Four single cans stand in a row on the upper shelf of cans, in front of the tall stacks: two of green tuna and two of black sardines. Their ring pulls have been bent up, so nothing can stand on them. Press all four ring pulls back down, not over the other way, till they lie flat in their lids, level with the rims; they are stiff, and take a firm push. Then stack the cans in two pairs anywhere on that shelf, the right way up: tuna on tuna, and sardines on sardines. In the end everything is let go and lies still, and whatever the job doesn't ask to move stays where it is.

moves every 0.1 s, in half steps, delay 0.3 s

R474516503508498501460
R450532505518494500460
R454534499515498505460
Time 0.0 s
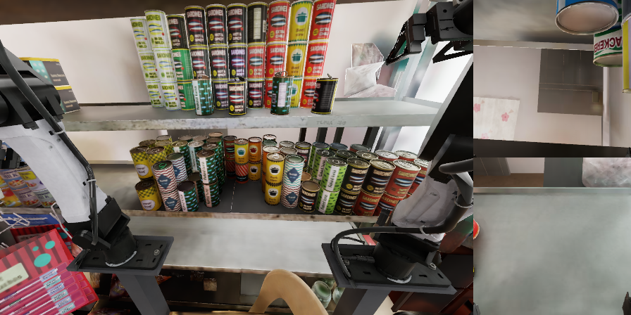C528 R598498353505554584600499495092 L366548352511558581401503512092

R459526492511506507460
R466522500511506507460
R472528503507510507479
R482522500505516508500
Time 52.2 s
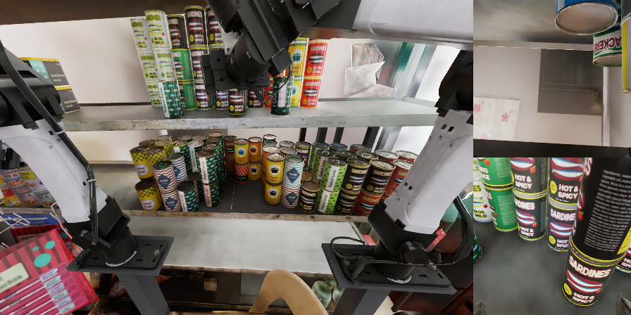C528 R496505354471526592595494532082 L366548352511558581401503512092

R436472499507504511500
R430476503507502509500
R432472507507502507500
R435470509505502508500
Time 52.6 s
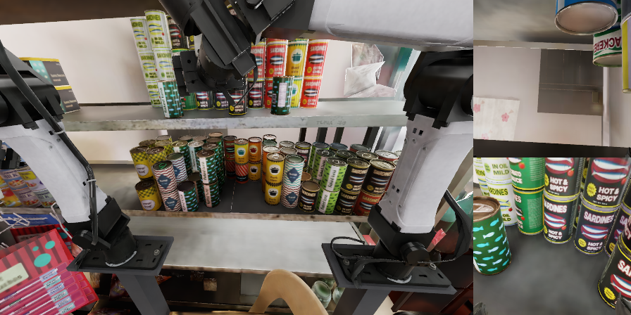C528 R484506353471526592595495531082 L366548352511558581401503512092

R456472505505502506500
R464474504505500506500
R468472505505500506500
R466472506505500506500
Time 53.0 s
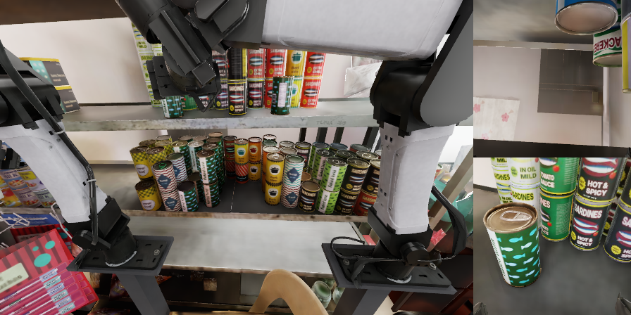C528 R473507354471525592595497531082 L366548352511558581401503512092

R468476505
R472478505
R479476506
R481476506
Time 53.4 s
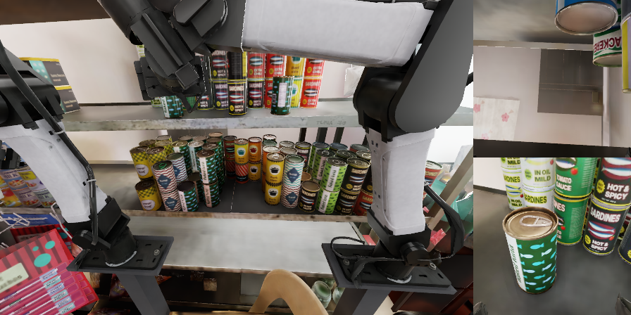C528 R468507355470524592595497532082 L366548352511558581401503512092

R483476506
R481478506
R484480504
R490480503
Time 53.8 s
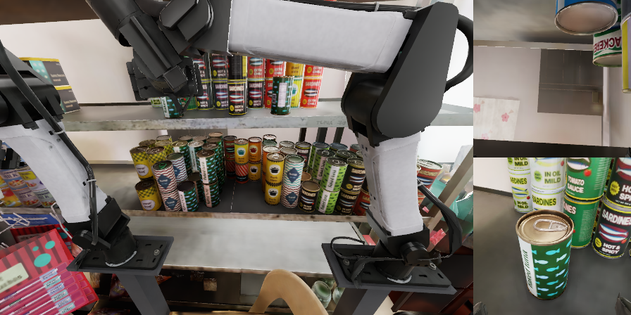C528 R465507356470524592595498532082 L366548352511558581401503512092

R496478502
R498476502
R500476502
R500482500
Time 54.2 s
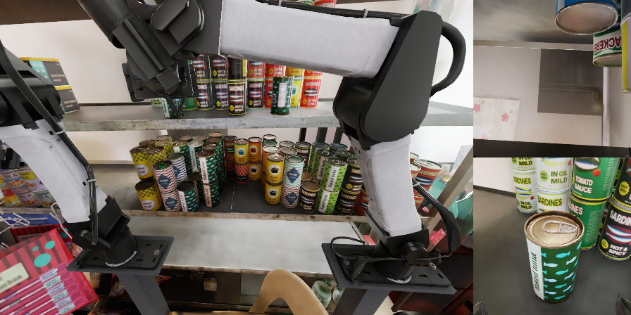C528 R463508356470524592595498532082 L366548352511558581401503512092

R500490500
R500492500
R500492500
R500494500
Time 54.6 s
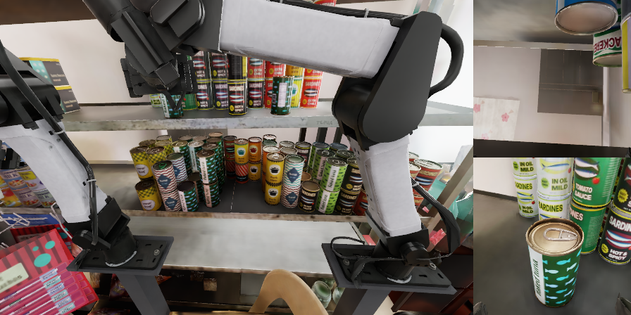C528 R463506356469523592595499532082 L366548352511558581401503512092

R500494500
R502494500
R502494500
R502494500
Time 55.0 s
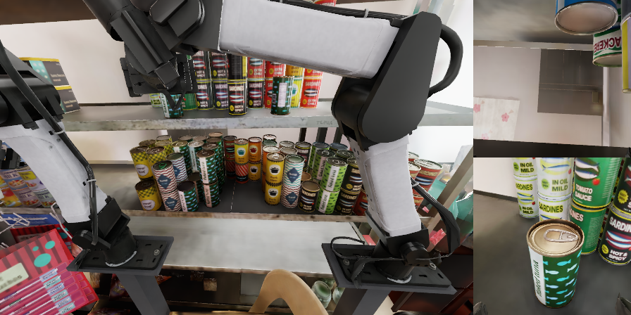C528 R463505356469523592595498532082 L366548352511558581401503512092

R502494500
R500494500
R500494500
R502494500
R502496500
hold
hold
hold
R502496502
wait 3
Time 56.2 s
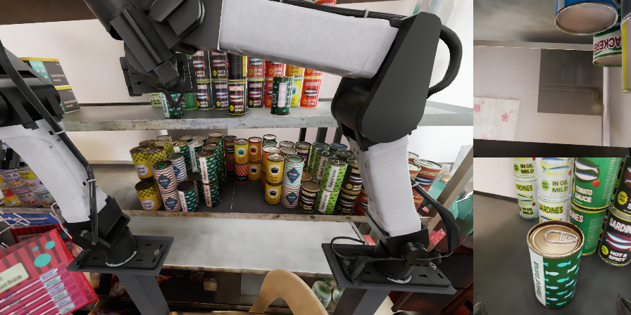C528 R463505356469523592595498532082 L366548352511558581401503512092

R496514519
R492532535
R489554551
R487562554499498490500
R491540533497494492500
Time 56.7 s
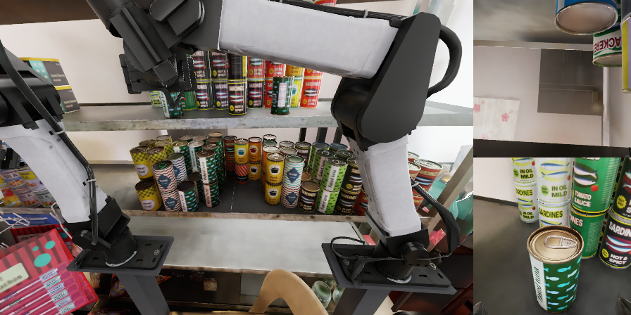C528 R462505359470520593595502530082 L366548352511558581401503512092

R487538528497492492500
R483540526497492492500
R481544530497494492500
R484544522497494490500
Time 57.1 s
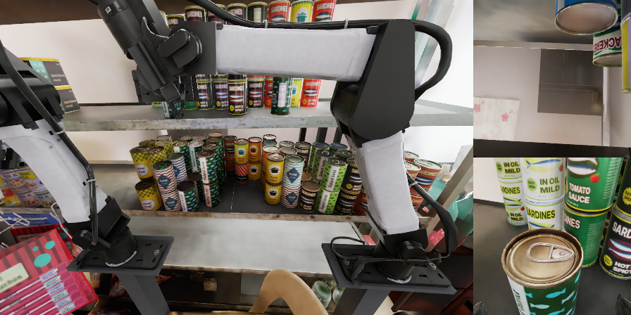C528 R461510367472520594596501529082 L366548352511558581401503512092

R482544518495494490500
R483540514495492492500
R484536516496494496500
R486530516498494496500
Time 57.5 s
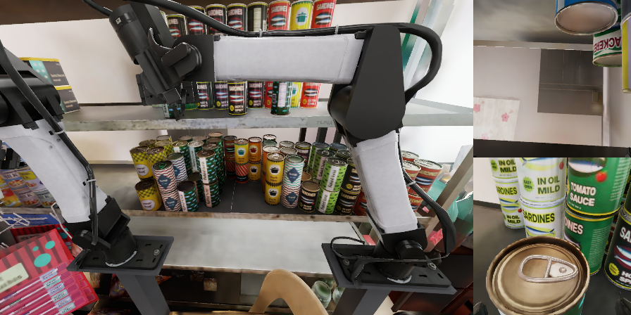C528 R460513371472520594596499529082 L366548352511558581401503512092

R487532513498494496500
R485536514497494494500
R485538514497494492500
R487538509495494492500
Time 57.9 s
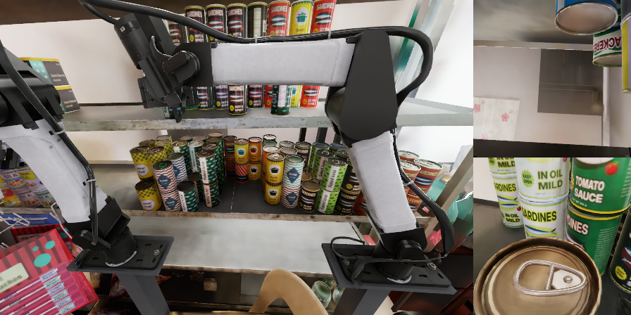C528 R459514374472520594596500529082 L366548352511558581401503512092

R488534505495494494500
R490526499496494496500
R492524499498494496500
R492524499498496496500
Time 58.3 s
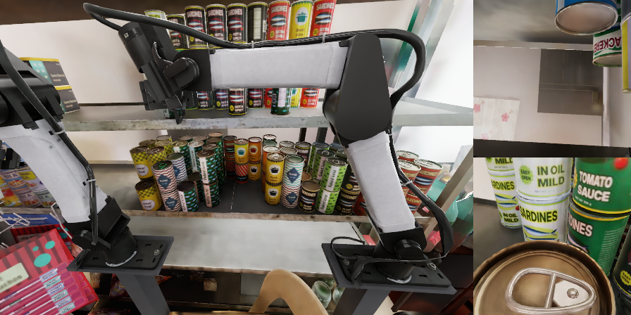C528 R458516376472521594596499529082 L366548352511558581401503512092

R492524499497496494500
R494524499495496494500
R494524499495496494500
R494520499498496496500
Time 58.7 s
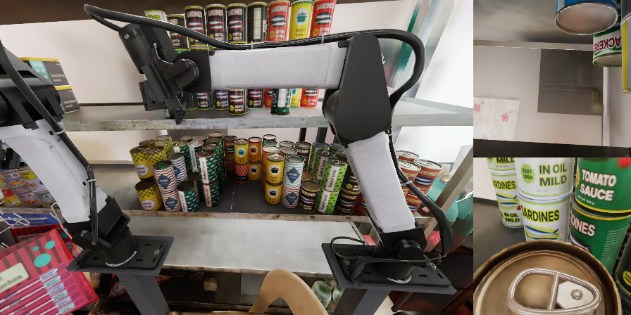C528 R458516376471520594596500529082 L366548352511558581401503512092

R494516499
R494516499
R494518499
R494518499
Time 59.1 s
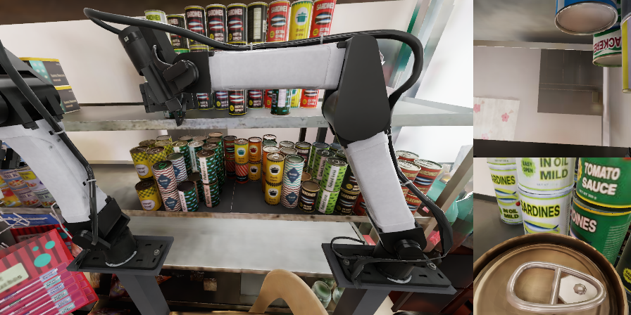C528 R458517376471521593596498530082 L366548352511558581401503512092

R494518499
R494518499
R494518499
R494518499
R496514498
R498508500
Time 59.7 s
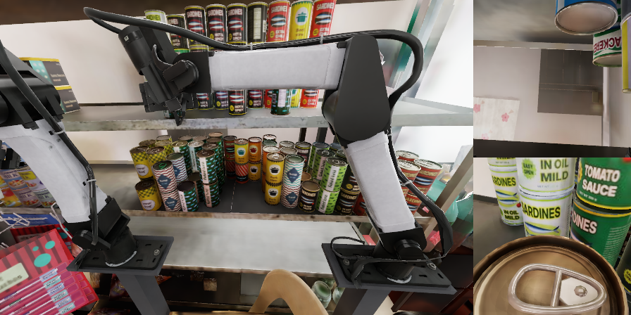C528 R458517376471521593595498530082 L366548352511558581401503512092

R498508500
R500506500
R500506500
R500506500
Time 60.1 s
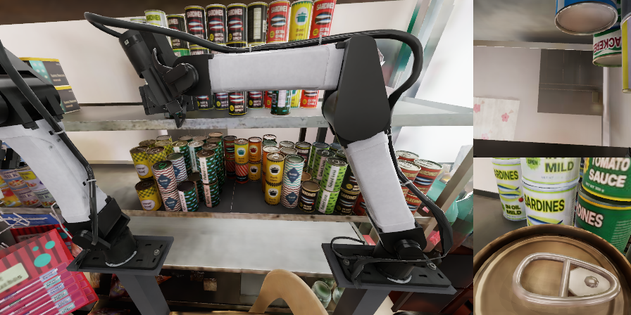C528 R457518376470522593595498531082 L366548352511558581401503512092

hold
hold
hold
hold
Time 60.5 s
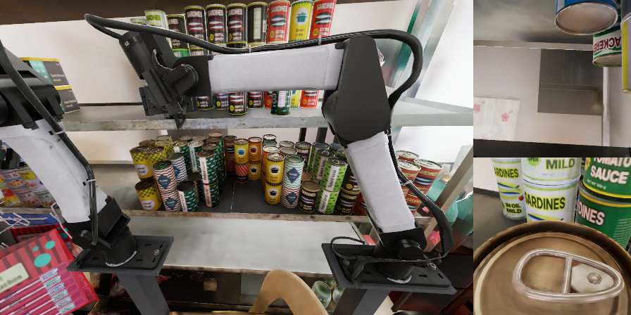C528 R457519376470522593595498531082 L366548352511558581401503512092

hold
hold
R500496500500500502460
R500496500500500502460
R502498500500500500460
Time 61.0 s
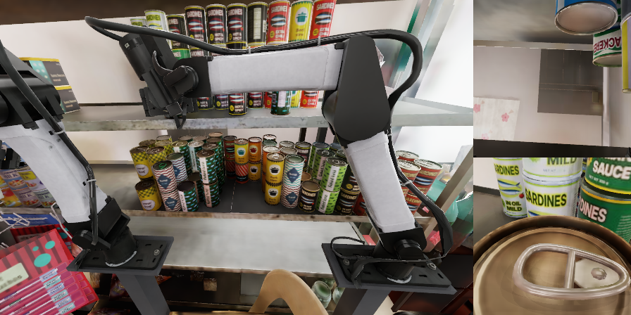C528 R457519376470523593595497531082 L366548352511558581401503512092

R502498500500500500460
R502498500500500500460
R500498500500500500460
hold
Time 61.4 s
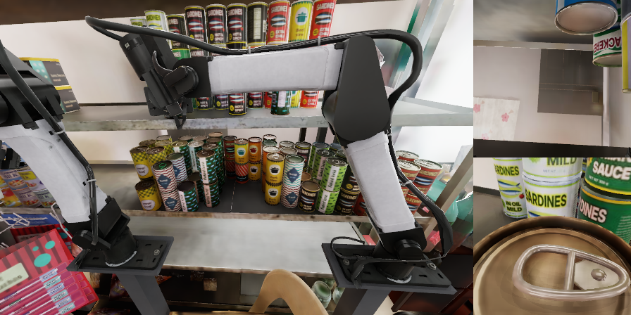C528 R457519376470522593595498531053 L366548352511558581401503512092

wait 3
R508460485
R515420470
R531408454503502506490
R543402445506504517490
R556410436508506517490
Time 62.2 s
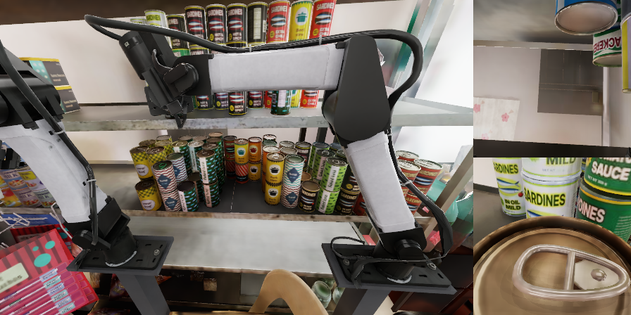C528 R459518375472526592595491531053 L366548352511558581401503512092

R582400441508508519490
R602392453510510521490
R609396463510512521490
R610406472510512519490
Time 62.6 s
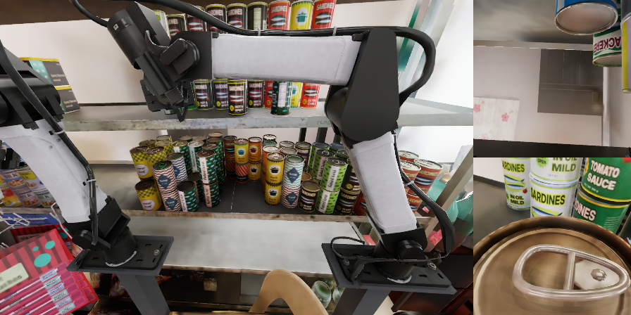C528 R462513367470526592594490533053 L366548352511558581401503512092

R608418477510512517490
R605426481508510515490
R605428483508510515490
R607428485507510513490
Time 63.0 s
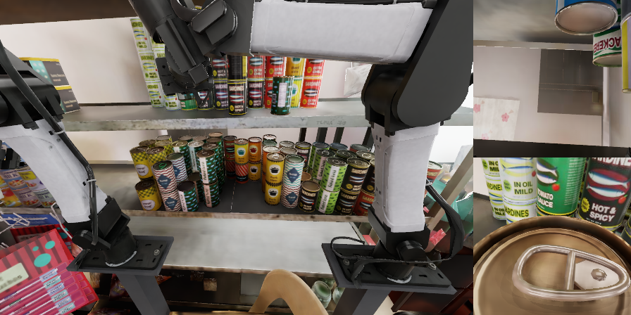C528 R476504364472522593595492530053 L366548352511558581401503512092

R607432487509510511490
R609434489509510511490
R603440489509508509490
R593444490507508509490
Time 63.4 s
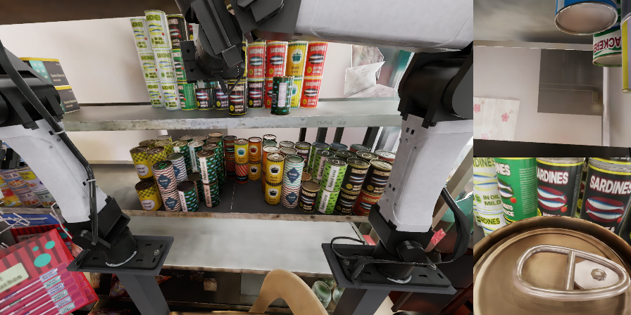C528 R489498362473520594596495529053 L366548352511558581401503512092

R580450492507508507490
R570462497507508507490
R564474499505508506490
R559478502505508506490
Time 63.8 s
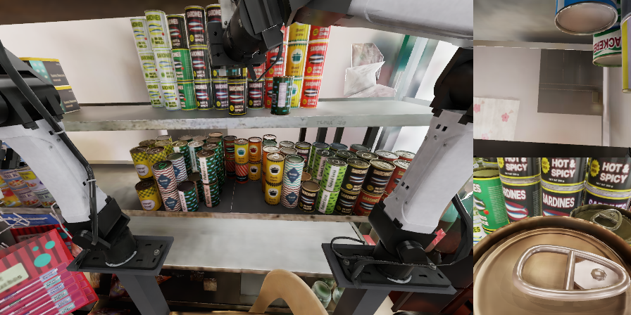C528 R501492360473517595596496528053 L366548352511558581401503512092

R546474499505506508490
R542474500505506508490
R540474500503506508490
R542474500503506508490
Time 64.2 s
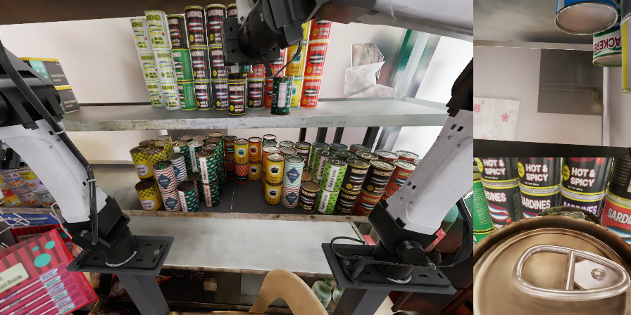C528 R506492360474517595596495527053 L366548352511558581401503512092

R544474499503504508490
R544476497503504508490
R540476498503504508490
R532478497503502508490
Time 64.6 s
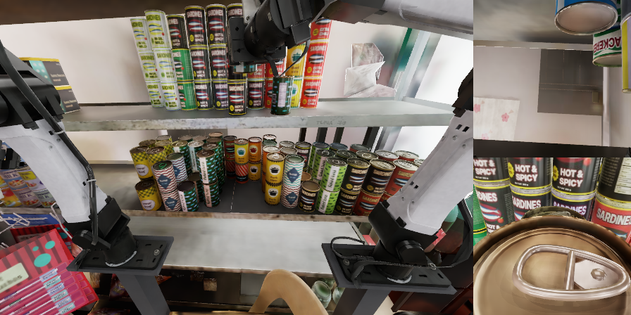C528 R509492360475516595596495526053 L366548352511558581401503512092

R526482497503502506490
R522482498503502506490
R520480498503502508490
R520478496503502508490
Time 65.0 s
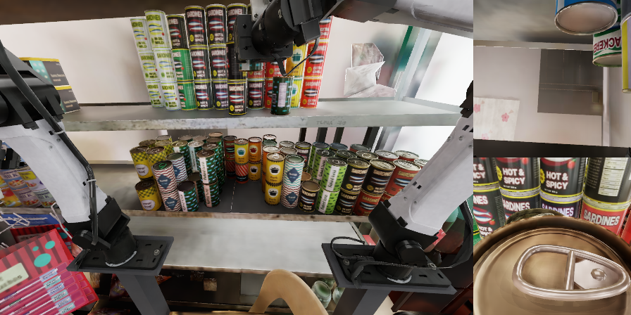C528 R512491361476516596597495525053 L366548352511558581401503512092

R520478496503502508490
R520476496503502508490
R520476496503502508490
R520476496503502510490
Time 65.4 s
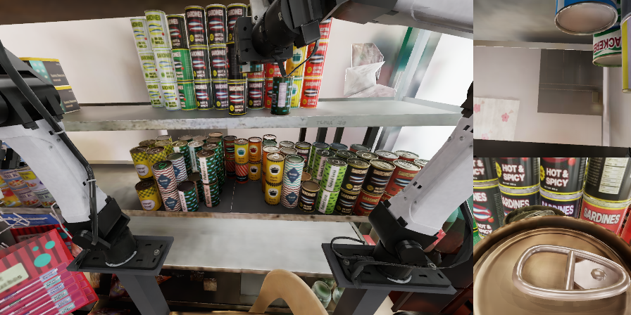C528 R511492361476516596597494525053 L366548352511558581401503512092

R520476496503502510490
R520476496503502510490
R520476496503502508490
R520478496503502508490
R520476496503502510490
R520476496503502510490
R522478496503502510490
R520478496503502508490
R522476496503502508490
R520476496503502510490
R520476496503502510490
R520476496503502510490
R522476496503502508490
R522476496503502508490
R522476496503502510490
R522476496503502510490
R539472512503502510490
R559468526503502510490
R574468536503502508490
R576470534503500508490
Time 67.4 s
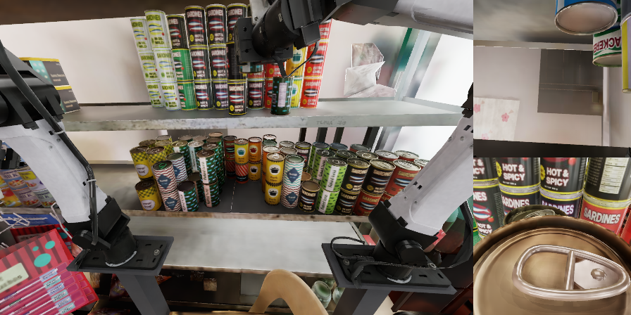C528 R512492361476516596597494525053 L366548352511558581401503512092

R570474533503496508490
R562480532503494506490
R557482530503492506490
R551482527503492506490
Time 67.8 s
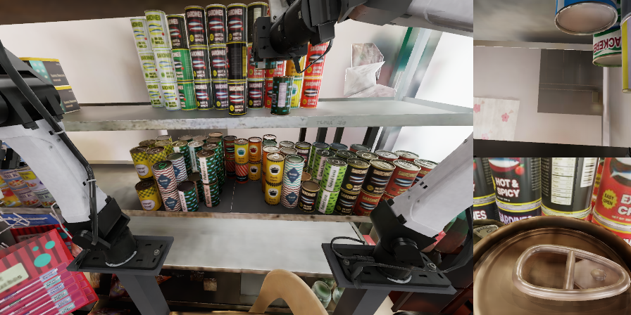C528 R524490370480516597598496521053 L366548352511558581401503512092

R533480513503490506490
R514494499499490506490
R503506490496492504490
R503514490494494505490
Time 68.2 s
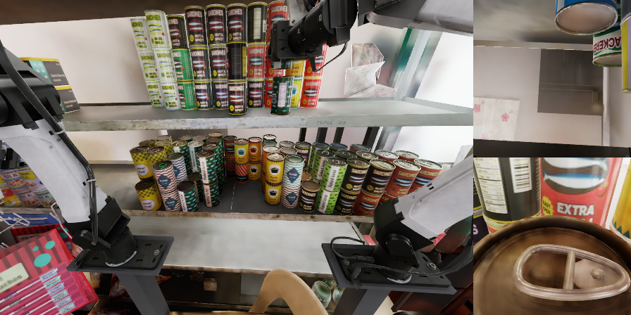C528 R533491377480517597598496521053 L366548352511558581401503512092

R507512491494498505490
R511504491495500509490
R511498491497500510490
R509504491499500508490
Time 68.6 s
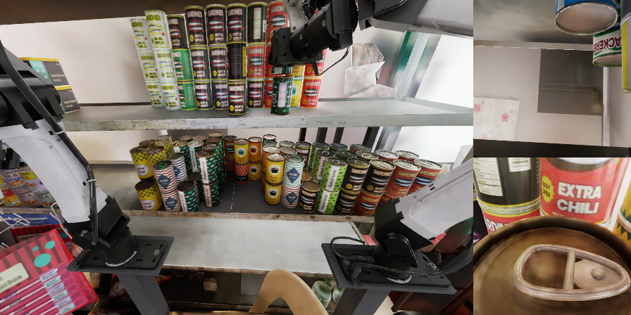C528 R532495376477522595597494525053 L366548352511558581401503512092

R507508491
R507514493
R504516496
R502516496
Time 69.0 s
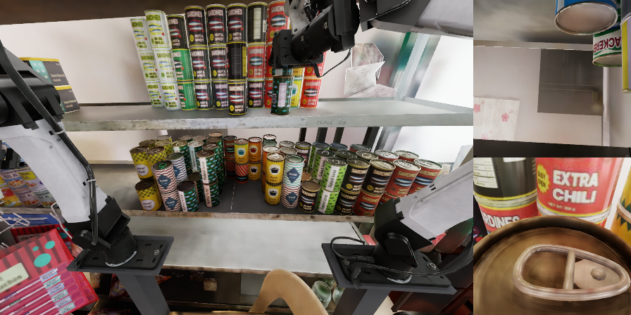C528 R533495376477521595597497525053 L366548352511558581401503512092

R502516498
R500516498
R500516498
R500516498
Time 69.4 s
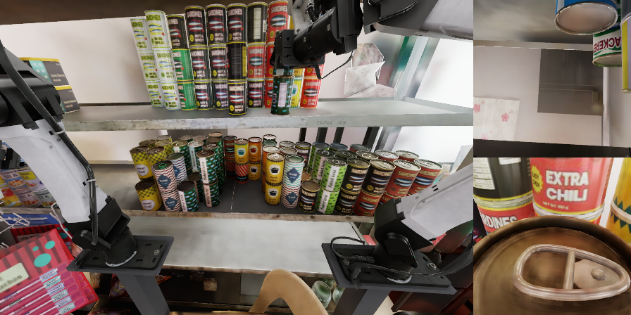C528 R534495376476520595597499525053 L366548352511558581401503512092

R500516498
R500516498
R500516498
R500516498
R498516500
R498516500
R498516500
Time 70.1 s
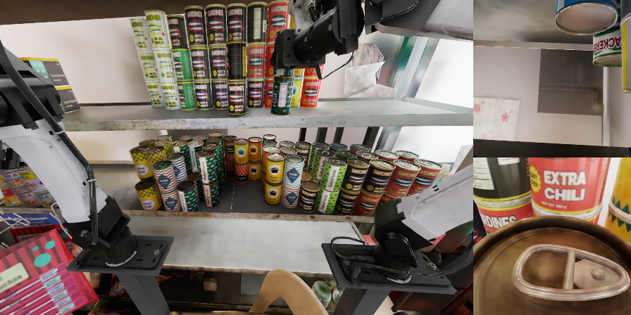C528 R534495375476520595597499525053 L366548352511558581401503512092

R498508500496500496530
R498500500496500496530
R496498500496500498524
R498482500
R509474469505500508500
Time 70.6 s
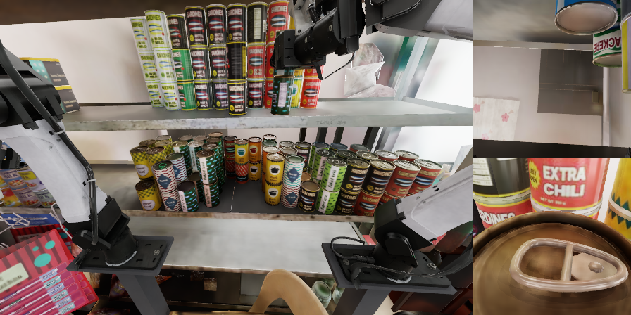C528 R534498375477523594597496525081 L366548352511558581401503512092

R516472438505500510500
R526472423505502510500
R532472440507508511500
R529478455505510510500
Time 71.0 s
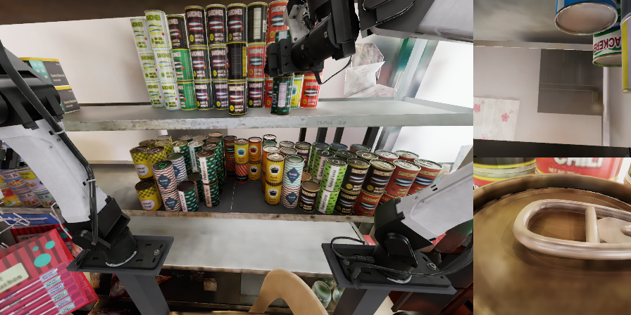C528 R533500372475526593596494527082 L366548352511558581401503512092

R524488461505510508500
R522486463505508508500
R525482467505510510500
R525482473503510510500
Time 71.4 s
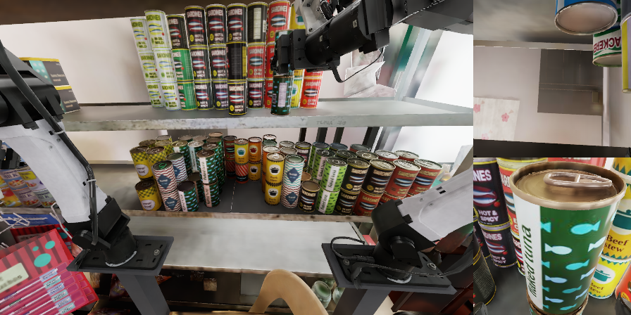C528 R535498362474525593596495528082 L366548352511558581401503512092

R522480480503510510500
R520476482505508512500
R518470482505506514500
R520470482505506514500
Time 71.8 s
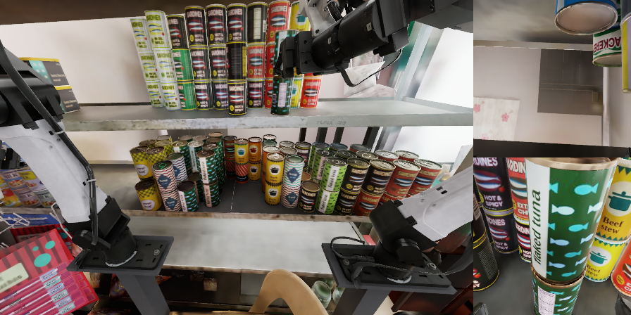C528 R537500357476526594596493527082 L366548352511558581401503512092

R520470482505506514500
R519468488505506514500
R517466494505506514500
R518466496505506514500
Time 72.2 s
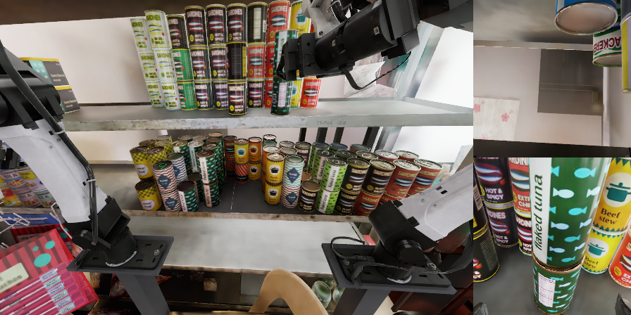C528 R537501354476525594596493527082 L366548352511558581401503512092

R516466496503504514500
R516468496503504512500
R514466497503504512500
R514464497505504514500
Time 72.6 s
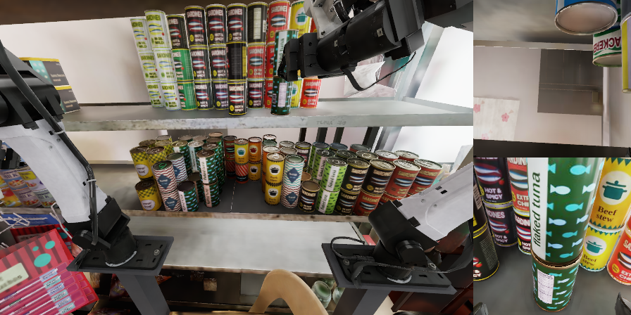C528 R538501354477525594597493525082 L366548352511558581401503512092

R512464497505502514500
R510466497505502512500
R512468497503502512500
R510468497503502512500
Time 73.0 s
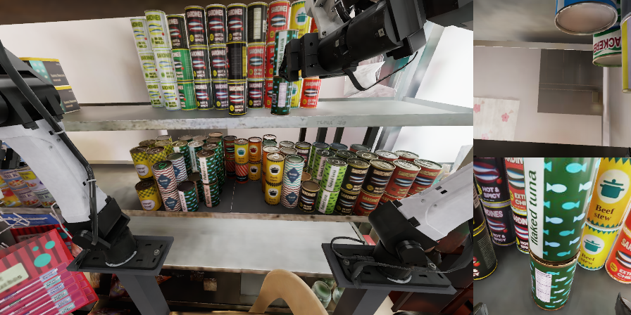C528 R538501354477525594597493525082 L366548352511558581401503512092

R510468497503502512500
R510468497505502512500
R510468497505502512500
R510468497503502512500
R512470497503502510500
R510468497503502510500
R510468497505502512500
R510468497505502512500
R510468497503502512500
R510470497503502510500
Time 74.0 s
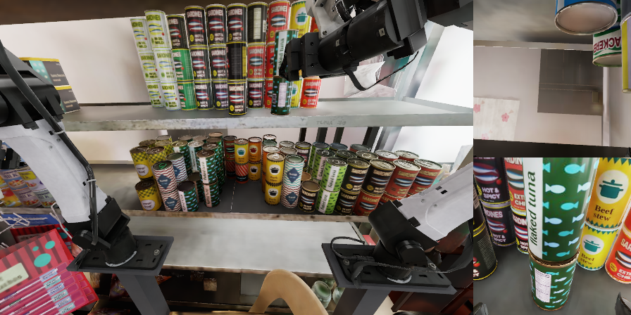C528 R538500354477525594597494525082 L366548352511558581401503512092

R510470497505502510500
R510468497505502512500
R510470497503502512500
R510470497503502510500
R510470497505502510500
R510468497505502512500
R510468497505502512500
R510470497503502510500
R510470497503502510500
R510470497505502510500
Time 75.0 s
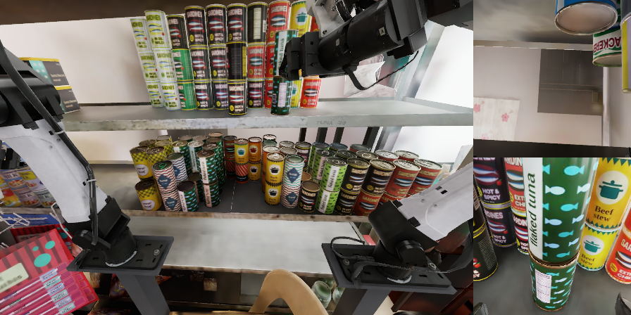C528 R538500354477524594597494525082 L366548352511558581401503512092

R510468497505502512500
R510470497505502512500
R510470497503502510500
R510470497503502510500
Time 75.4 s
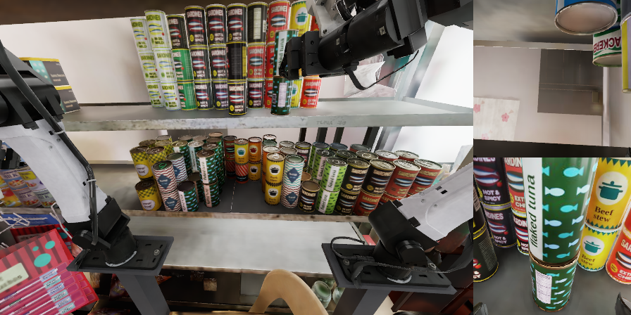C528 R538500354477524594597494525082 L366548352511558581401503512092

done
